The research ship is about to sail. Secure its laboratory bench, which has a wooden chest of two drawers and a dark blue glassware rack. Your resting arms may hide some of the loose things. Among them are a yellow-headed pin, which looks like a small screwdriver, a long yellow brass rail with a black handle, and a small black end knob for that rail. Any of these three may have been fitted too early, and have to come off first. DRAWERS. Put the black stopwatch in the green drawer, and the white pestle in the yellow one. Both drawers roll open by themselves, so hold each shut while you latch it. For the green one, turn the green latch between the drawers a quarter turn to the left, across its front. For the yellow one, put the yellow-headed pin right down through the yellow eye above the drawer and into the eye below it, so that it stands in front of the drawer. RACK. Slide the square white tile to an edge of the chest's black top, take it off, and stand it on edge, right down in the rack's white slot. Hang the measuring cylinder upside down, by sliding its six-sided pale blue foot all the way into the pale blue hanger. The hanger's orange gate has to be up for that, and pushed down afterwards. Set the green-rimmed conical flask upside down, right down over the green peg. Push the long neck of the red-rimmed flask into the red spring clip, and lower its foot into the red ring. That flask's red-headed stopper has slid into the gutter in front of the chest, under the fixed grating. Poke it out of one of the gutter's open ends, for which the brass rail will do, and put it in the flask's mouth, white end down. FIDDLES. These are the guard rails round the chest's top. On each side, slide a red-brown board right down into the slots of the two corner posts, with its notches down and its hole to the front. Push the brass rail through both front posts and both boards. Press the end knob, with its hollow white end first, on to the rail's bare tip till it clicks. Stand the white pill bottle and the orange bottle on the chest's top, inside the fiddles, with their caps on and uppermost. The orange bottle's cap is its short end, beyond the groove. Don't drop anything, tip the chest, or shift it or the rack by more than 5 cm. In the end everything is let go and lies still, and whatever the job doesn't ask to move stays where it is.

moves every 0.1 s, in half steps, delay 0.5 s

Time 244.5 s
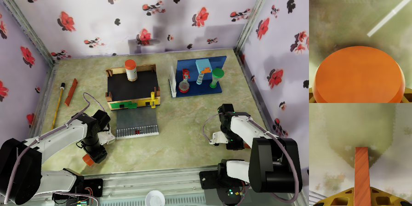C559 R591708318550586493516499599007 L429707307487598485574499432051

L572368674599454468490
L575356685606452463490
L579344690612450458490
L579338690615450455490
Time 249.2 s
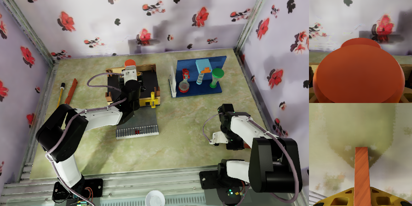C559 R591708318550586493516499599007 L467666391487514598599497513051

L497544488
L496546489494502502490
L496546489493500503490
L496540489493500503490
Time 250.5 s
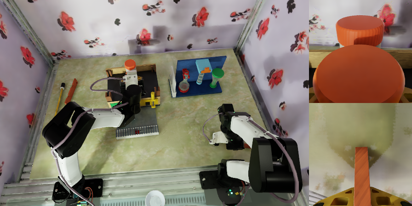C559 R591708318550586493516499599007 L467674390487516598599499513051

R499498496498500501494 L499504498499500498516
R500498494 L499502498500498500516
R499488487494502500494 L497502488498498501515
R498476479490502502494 L498500477498496501500
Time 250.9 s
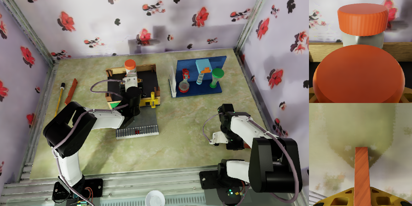C559 R591708318550586493516499599007 L466676389487517598599500513051

R500446489497506499494 L499496447
R500420504510508498494 L496484424498492501500
R496400545543520494494 L482462404502490493500
R494394571566532493494 L466440397504488488500
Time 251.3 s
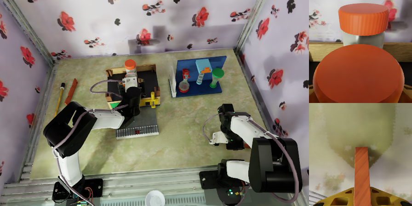C559 R591708318550586493516499599007 L467676389487517598599499513066

R480398598587542498494 L430428392502484478500
R469400618602548503494 L404428387500482472500
R448400624611550515494 L386424384499478464495
R436394633618550522494 L381424383499476460495
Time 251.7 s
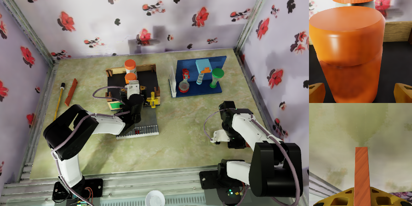C559 R591699320551586495520494598007 L470681379491521597600501509066

R419386633622550536494 L382422385501476452494
R409380630621548547494 L381426388499474449500
R397376620618546559494 L386418394503474437494
R389376610615544569494 L392410400508474426495
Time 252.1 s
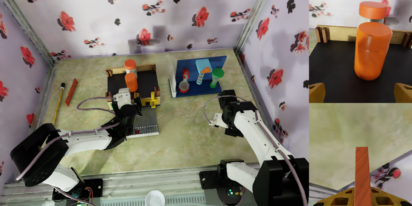C559 R588688332552583517534462586007 L462670363492520598599487511065

R378376599608542578494 L415384420515478408492
R372376591603538586494 L431364433523480394494
R367372578597536595494 L463366461526486385492
R364368569594532603494 L491374482528492379494
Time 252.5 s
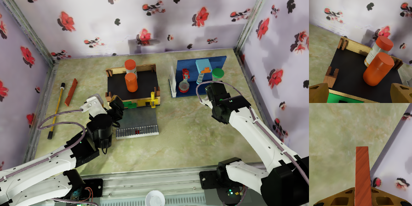C559 R574675348547574547554433551007 L448652346492516598588454515058

R360368555586528610494 L527404513527496388494
R360368544582524616494 L558418538527498393500
R360368531573522622494 L577448554523500416500
R361368522569518626494 L580462557519502433500
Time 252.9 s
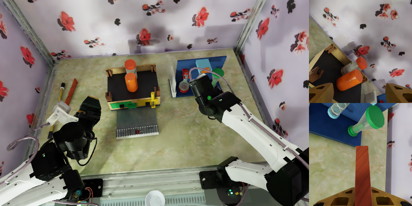C559 R553660361533559574582444509007 L439629333495508600545411509047

R363368511562514630494 L558470555516502453500
R367370501554512633494 L543470554511502468500
R372372490547508636494 L511462545509500479500
R375374482541504638494 L497458536508498486500
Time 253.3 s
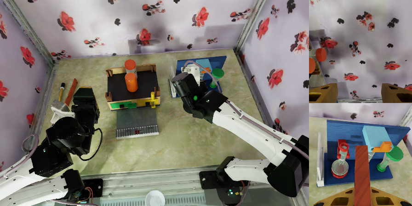C559 R533649366518546587597480491007 L447622337497501600504400502042

R383382475534500637494 L489462517507500491500
R389388468528496633494 L490464506506500493500
R401398468522494622494 L490466502505500496500
R412408468519492613494 L490468502
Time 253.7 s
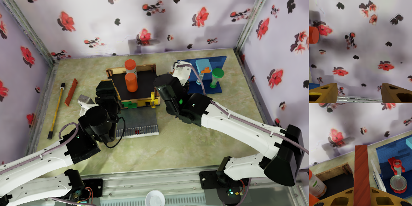C559 R509636365499527596591540489007 L460626348497500600487401500042

R430422474514494596494 L490470502
R440432478511494582494 L490468502
R457442484509494561494 L490470502
R470450488507496545494 L491474499
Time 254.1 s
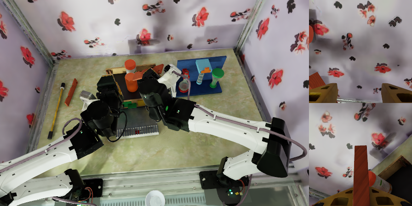C559 R492628361487515598563578497007 L460625350496499600484401499042

R483454494506496532494 L495486498
R488456496506498528494 L497494497
R490460497507498523494 L497498497
R490462497506498521494 L495498498
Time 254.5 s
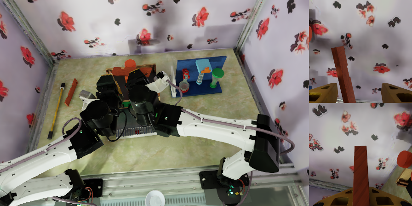C559 R480623357480505598532595501007 L460624351496499600483401498042

R490462495507498519494 L495498498
R490462495507498519494 L497498497
R492466497507498517494
R497476499505498513494
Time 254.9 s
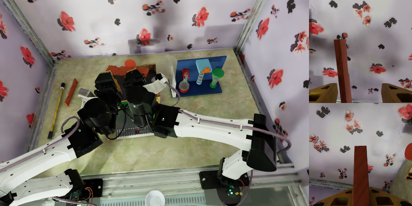C559 R478622356479504598524597502007 L459622351496497600482402497042

R500486500503498507494
R500494500
hold
hold
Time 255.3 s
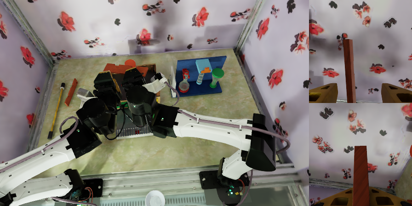C559 R477620356479501598520598503007 L459622351496498600482402497042

hold
hold
L501498504
L504494509502502499500
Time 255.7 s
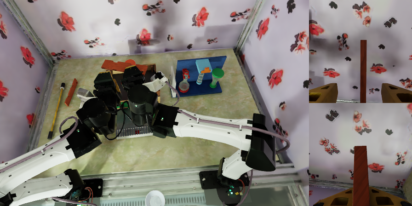C559 R477617356479498598515599505007 L459622351496498600483402497042

L505492519503504501500
L506492528
L508496536
L511500539
L513506538
L513506534
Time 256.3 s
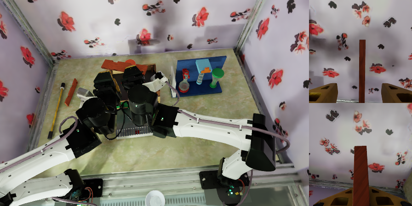C559 R477617356479498598514599505007 L459621351496497600483402497042

L513506527
L511504523
L509504524
L508502527
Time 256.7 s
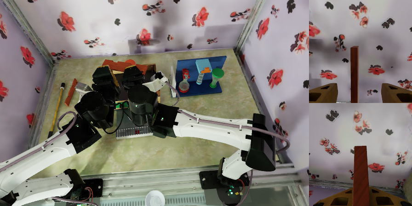C559 R477617356479498598514599505007 L458619355496497600483401496042

L506504526501500497500
L506504521
L507502517
L507500512
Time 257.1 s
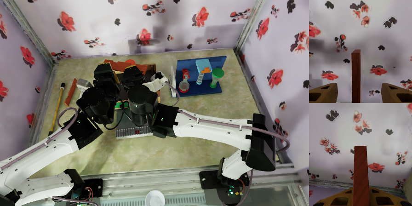C559 R477617356478498598514599505007 L458620358497497600484401497042

L506500510
L508502510
L506502510
L506500509
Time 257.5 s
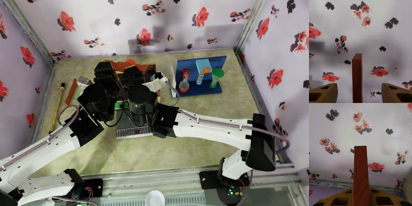C559 R477617355478498598515599505007 L458620361497498600485401497042

L502498506
L501496502
hold
hold
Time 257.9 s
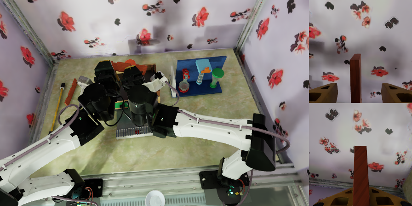C559 R477617355478499598515599505007 L458620362497498600485401497042

hold
hold
hold
L500502500500500500460
